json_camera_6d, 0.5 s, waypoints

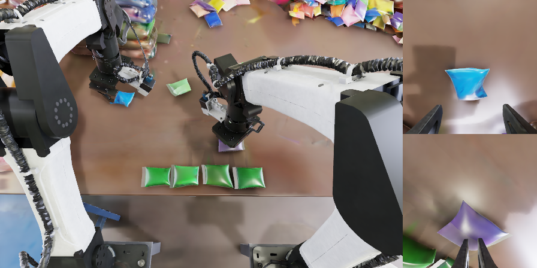R 82 15 586, 1 45 89, 72 -62 31, 11. L -242 -128 624, -17 44 88, -27 84 -47, 71. Camera 565, 0 -42 -91
{"right": {"position": [0.082, 0.015, 0.586], "rotation": [-0.693, -0.641, 0.330, 0.721, -0.620, 0.308], "gripper": 0.011}, "left": {"position": [-0.242, -0.128, 0.624], "rotation": [0.948, 0.317, 0.018, -0.271, 0.838, -0.473], "gripper": 0.071}}

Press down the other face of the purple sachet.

{"right": {"position": [0.087, 0.039, 0.609], "rotation": [-0.687, -0.624, 0.373, 0.727, -0.607, 0.321], "gripper": 0.011}, "left": {"position": [-0.248, -0.125, 0.638], "rotation": [0.932, 0.321, 0.166, -0.217, 0.863, -0.456], "gripper": 0.071}}
